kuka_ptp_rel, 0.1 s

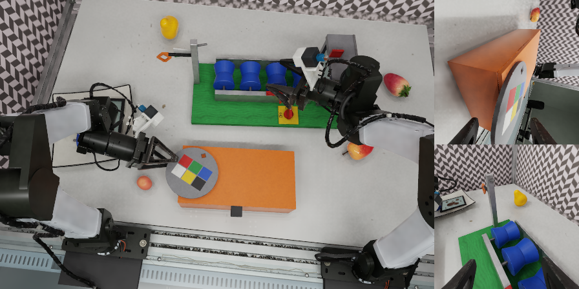R joints 15 106 50 38 -49 -15, 407 -61 155, 40 89 -20, 91 -41 1, 70. L joints 7 95 38 -55 63 24, 189 174 88, -7 -91 -41, -3 -41 91, 53. Camera -11 50 799, 33 2 -94, 10 -99 1

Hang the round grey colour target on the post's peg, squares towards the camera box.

R: GRIP(70.5)
L: PTP_REL {A1 -1.10, A2 -0.84, A3 -1.10, A4 2.05, A5 0.32, A6 -2.04}
L: GRIP(51.9)
